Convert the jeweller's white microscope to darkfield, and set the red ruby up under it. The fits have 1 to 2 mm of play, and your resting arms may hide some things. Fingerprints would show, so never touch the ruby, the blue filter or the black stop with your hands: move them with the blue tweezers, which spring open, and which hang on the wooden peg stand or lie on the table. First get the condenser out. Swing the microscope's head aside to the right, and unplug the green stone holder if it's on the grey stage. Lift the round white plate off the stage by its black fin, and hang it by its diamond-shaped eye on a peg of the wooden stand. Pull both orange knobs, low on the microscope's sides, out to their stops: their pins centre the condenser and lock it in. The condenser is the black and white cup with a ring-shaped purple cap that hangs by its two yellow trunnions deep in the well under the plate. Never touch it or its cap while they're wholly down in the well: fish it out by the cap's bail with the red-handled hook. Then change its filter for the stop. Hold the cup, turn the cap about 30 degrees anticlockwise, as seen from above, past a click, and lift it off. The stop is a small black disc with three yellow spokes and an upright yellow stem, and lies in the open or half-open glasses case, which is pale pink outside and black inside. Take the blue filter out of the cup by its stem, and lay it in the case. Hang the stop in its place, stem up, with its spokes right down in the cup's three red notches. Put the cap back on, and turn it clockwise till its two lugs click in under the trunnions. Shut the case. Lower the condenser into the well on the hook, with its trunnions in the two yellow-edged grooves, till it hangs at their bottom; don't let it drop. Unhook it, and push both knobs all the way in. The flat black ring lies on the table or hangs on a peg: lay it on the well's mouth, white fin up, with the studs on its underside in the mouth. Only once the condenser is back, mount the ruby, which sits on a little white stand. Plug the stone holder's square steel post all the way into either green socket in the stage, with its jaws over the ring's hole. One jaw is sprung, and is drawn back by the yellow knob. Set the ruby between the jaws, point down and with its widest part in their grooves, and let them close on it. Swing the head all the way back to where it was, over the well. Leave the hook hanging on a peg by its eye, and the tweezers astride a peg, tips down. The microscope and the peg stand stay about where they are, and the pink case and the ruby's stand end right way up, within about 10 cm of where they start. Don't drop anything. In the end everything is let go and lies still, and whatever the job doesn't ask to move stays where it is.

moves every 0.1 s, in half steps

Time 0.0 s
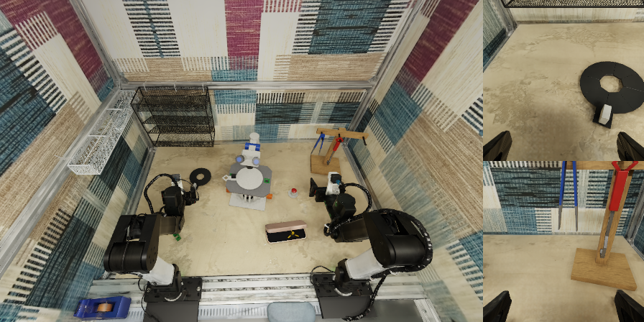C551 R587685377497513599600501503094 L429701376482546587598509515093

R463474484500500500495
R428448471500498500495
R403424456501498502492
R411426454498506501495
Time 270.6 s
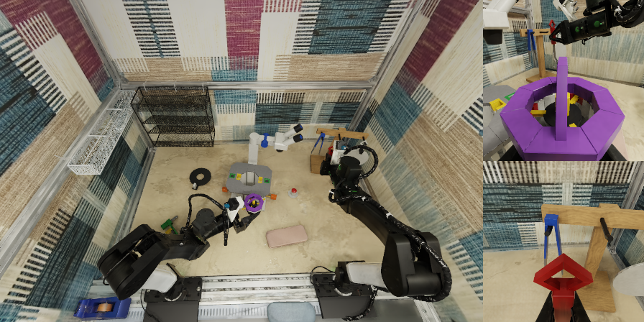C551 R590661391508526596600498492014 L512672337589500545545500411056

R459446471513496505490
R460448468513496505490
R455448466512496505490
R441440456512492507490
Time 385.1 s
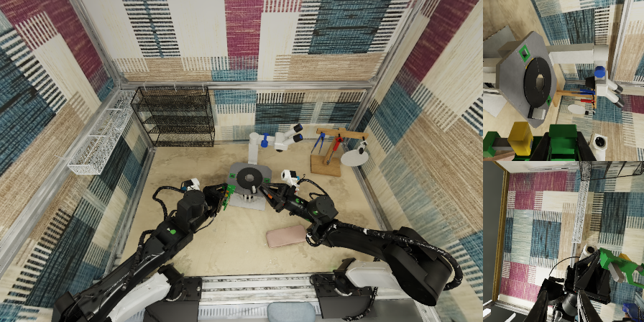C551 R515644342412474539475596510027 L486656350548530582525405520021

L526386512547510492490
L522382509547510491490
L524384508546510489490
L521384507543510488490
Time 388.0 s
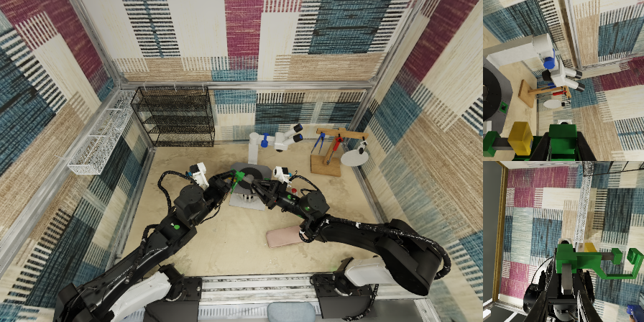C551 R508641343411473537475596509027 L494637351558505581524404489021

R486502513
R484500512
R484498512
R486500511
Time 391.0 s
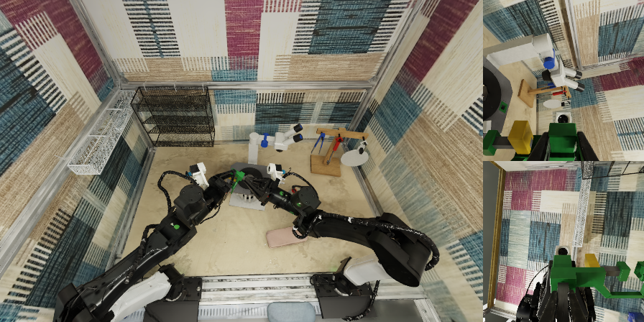C551 R503640347412474540476597509010 L494637351558506581524403490028

L500500500500500500506
R499498494
R498496492503494501491 L494500492
R498496492503494501491 L489500486
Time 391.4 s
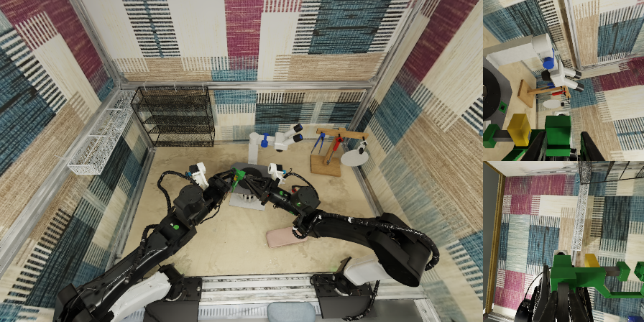C551 R503641348413475541476597509010 L493636351558505581523403489031

R497496490503494501491 L484500477
R497496490 L482510473
R498496492 L482522471494500505518
R500496496 L481534474492500506518
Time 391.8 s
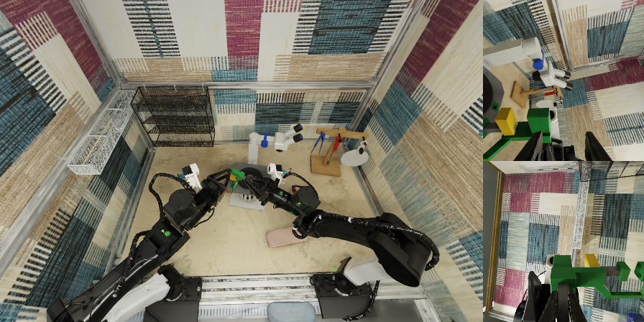C551 R503641347412475540476597509010 L489631346558500582520403485043

R501496497 L485542478490498507510
R501496497 L489546483489500510520
L491544486489500510520
L492542488489498510510
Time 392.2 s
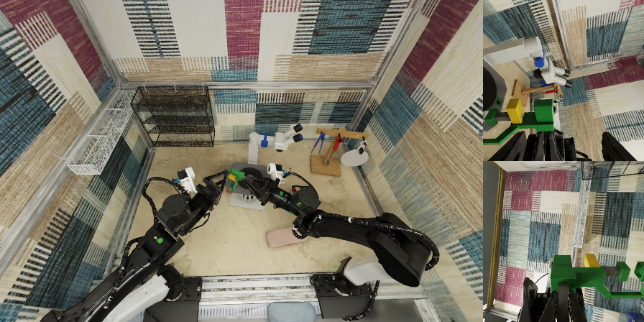C551 R502640347412474539476597510010 L487631343558500581520403485067

L492542488490498507500
L493542490490498507500
L494542492490498507500
L498540496490498507500
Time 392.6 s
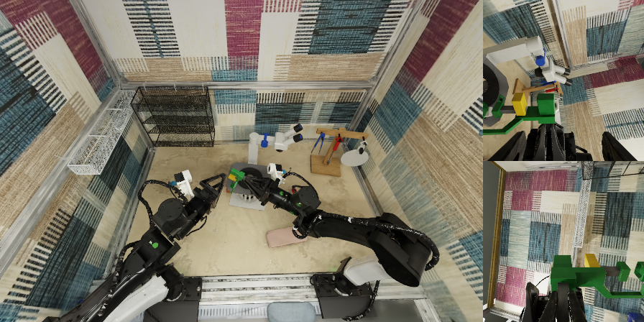C551 R503640347412474539476596510010 L485631340558500581520403486067

L502542499490500507500
L504542503490500507500
L504540505490500507500
L503538505492498506500
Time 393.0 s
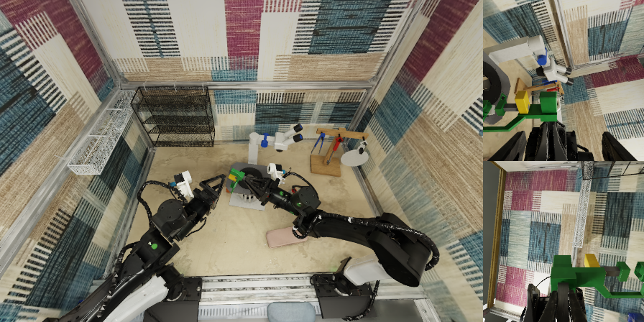C551 R503640347412474539476596510010 L485632340558501581521403486067

L503536505492498506500
L502530504494498505500
L502518504
L501508502
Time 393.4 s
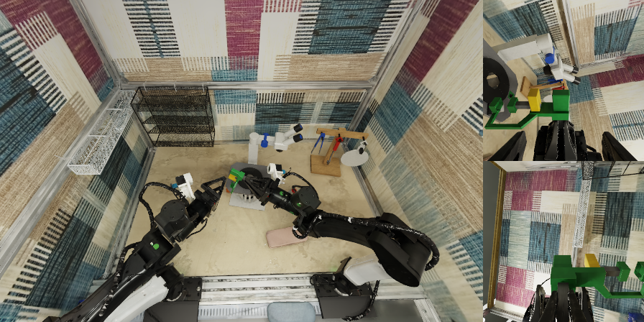C551 R503640347412474539475596510010 L485636340558505581523403489067

hold
hold
hold
R500502500520506490491
R500502500541514480491
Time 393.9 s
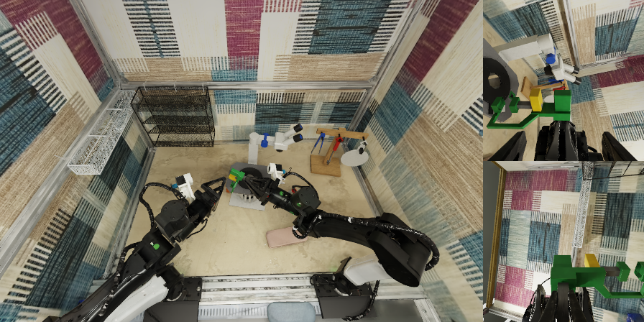C551 R503640347412474539477596513010 L485636340558505582524403489067

R500502500578526464491
R500502500608534452491
R501502502628540442491
R500502500637544438491
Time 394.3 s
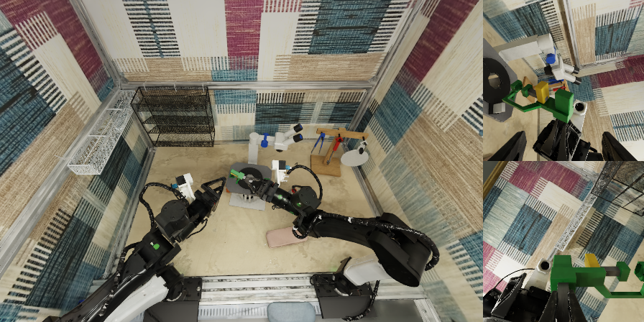C551 R502640347412474539501581558010 L485636340558505582524403489067

R500502500642546435491
R500502500645546436491
R501502502646548435491
R500502500646546433491
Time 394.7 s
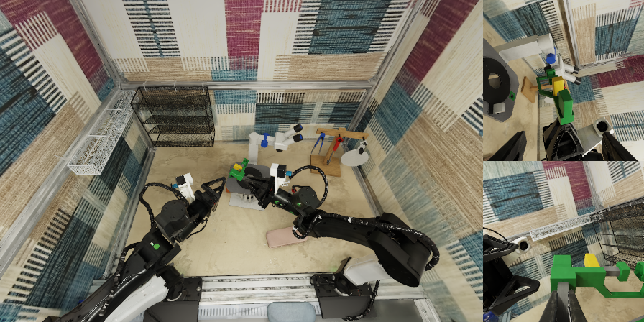C551 R502640346412474539534522592010 L485636340558505582524403489067

R500502500646548433491
R500502500646548433491
R501502502646548433491
R501502502646548433491
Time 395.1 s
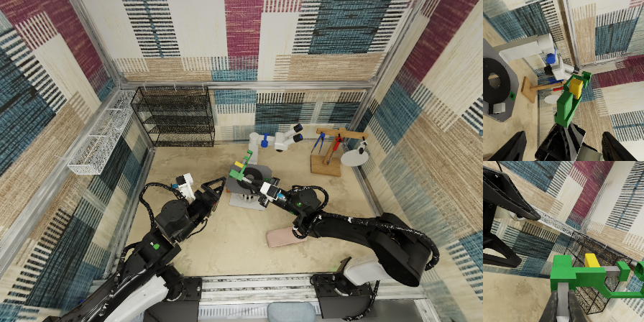C551 R502640346412474539547448571010 L485636340558505582524403489067

R501502502642546435491
R501502502640546436491
R501502502619538447491
R501502502598532454491
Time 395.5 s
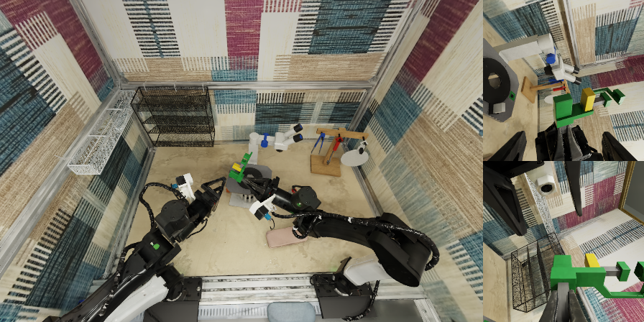C551 R502640346412473539534407514010 L485636340558505582524403489067

R500502500566522470491
R500502500538512482491
R500502500520508490491
R501502502509504496491
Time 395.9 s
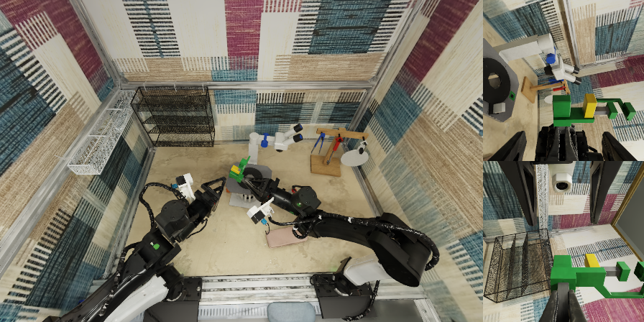C551 R502640346412473539525404491010 L485636340558505582524403489067

hold
hold
hold
hold
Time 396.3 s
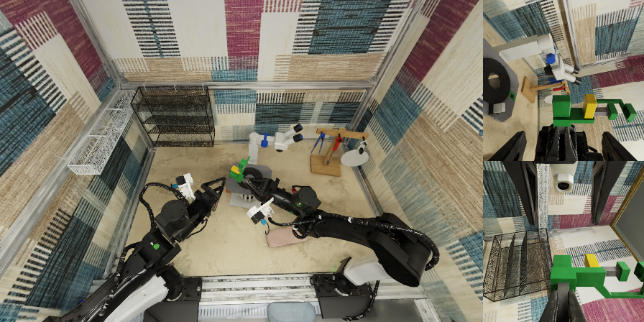C551 R502640346412473539525404490010 L485636340558505582524403489067

L511494513
L520488528501500502500
L527484538
L526470539
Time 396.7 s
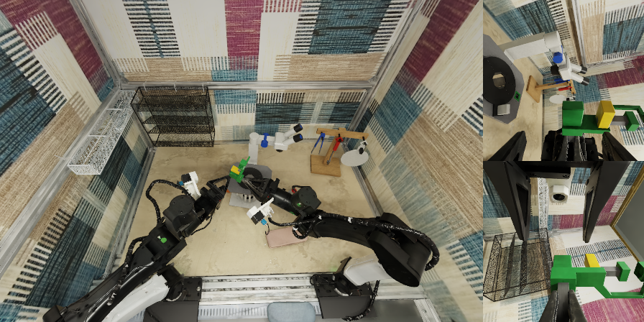C551 R502640346412473539524404490010 L489640344557511581527404494067

L514454524507498496500
L511446519511498495500
L510450520511498495500
L509460518509498496500
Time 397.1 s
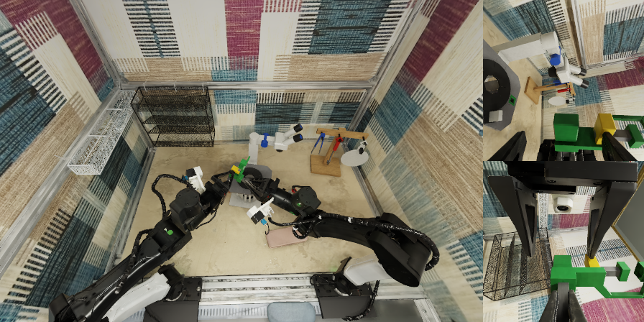C551 R503640347412473539524404490010 L491638348557510581527404493067

L506468517507498496500
L506468517507498496500
R497500495 L507466519507498496500
R497500495 L505468515507500496500
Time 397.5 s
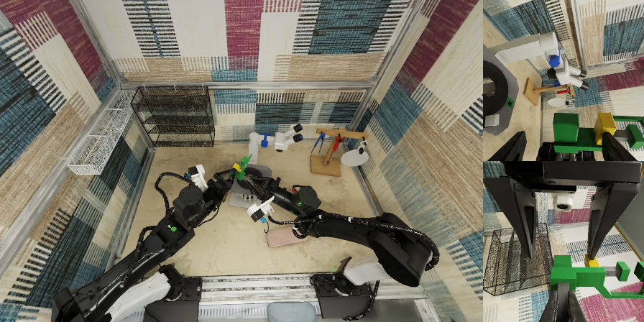C551 R504640348413473542525404490010 L493638350557510582526404493067

R493500490 L503468510507500496500
R492502488501494497491 L501468506507500496480
R492500488501494497491 L501468506507500496480
R492500488502494499491 L500472504506500499489
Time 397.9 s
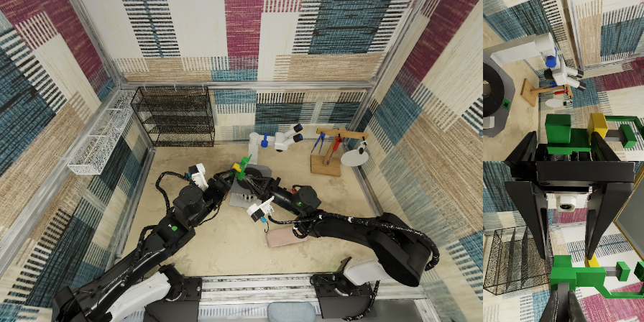C551 R504641348413474543524404490010 L493637350557508582525404491048

R495498489 L498478505
R495498489502494499491 L498478505
R493500490501494497491 L498482505
R493504490501494497491 L497488504
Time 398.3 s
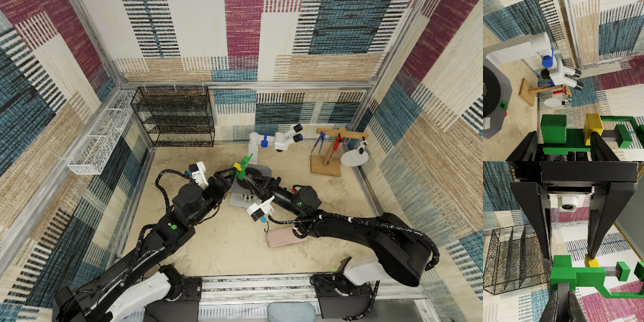C551 R504640349414473543525404490010 L494635350558507581525404490048

R493504490501494497491 L497492504
R493504490501494497491 L495498503502498499493
R493504490501494497491 L495502503502498499493
R493502490501494497491 L495508503500498500489
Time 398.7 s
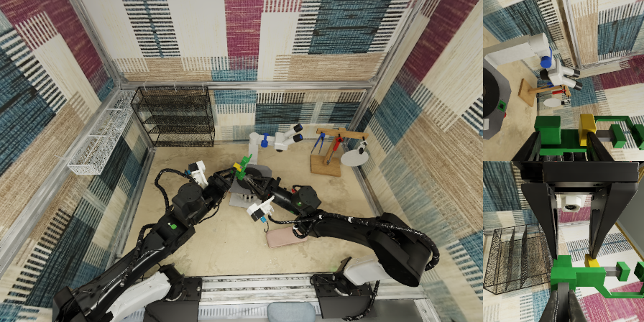C551 R504641349414474543525404491010 L494634350558507581526404490040

R495500489502494499491 L495512503500498500492
R495498489 L495512503499496498492
R497494490504496500491 L495512503
R497494490504496500491 L495514503
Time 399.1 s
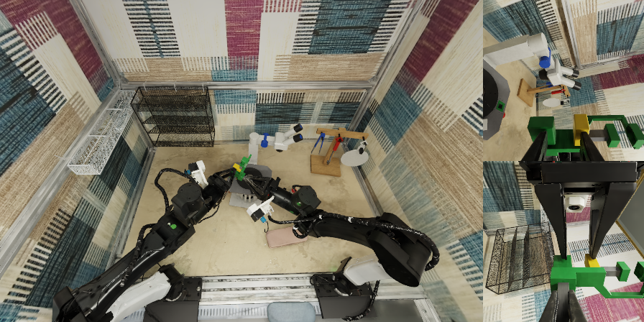C551 R503641349413475543524403491010 L494634350559506581525404489030

R497494490504496500491 L495514503
R497492490504496500491 L495514503
R497494490504496500491 L495514503
R497494490504496500491 L495514503
R497492490504496500491 L495514503
R497494490504496500491 L495514503
R497494490504496500491 L495514503
R497492490504496500491 L495514503
R497494490504496500491 L493514504
R497494490504496500491 L495514503
R497494490504496500491 L495514503
R497492490504496500491 L495514503
R497494490504496500491 L493514504
R497492490504496500491 L493506495500498500500
R497494490504496500491 L491500486
R497492490504496500491 L487500482498500501504
R498494492 L484504481
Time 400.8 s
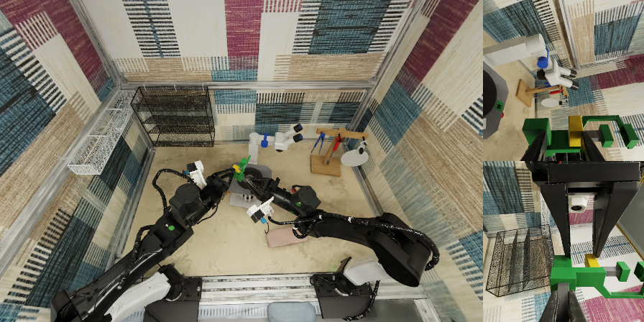C551 R503641347412475540523403491010 L492633349559505581524404488032

R501492497 L488510484
R504492503 L487518486494502501537
R505492506 L487522486492502502537
R509488509500506504491 L487530486489502501519
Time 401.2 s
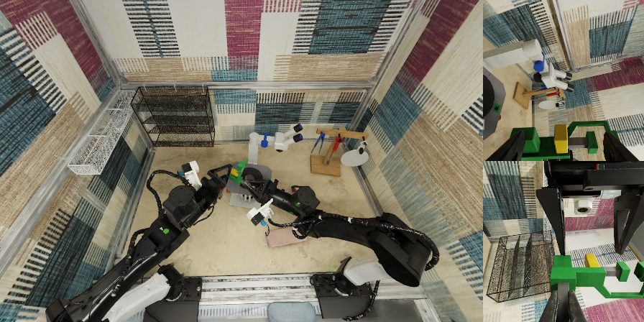C551 R501642345410476537522403491010 L489630348557502582523404487070

R511486513499508507491 L495538489487504504500
R513486518499510507491 L502540490487506504500
R516488523499514507491 L505540488487508504500
R515492526496514506491 L507538488488508503500
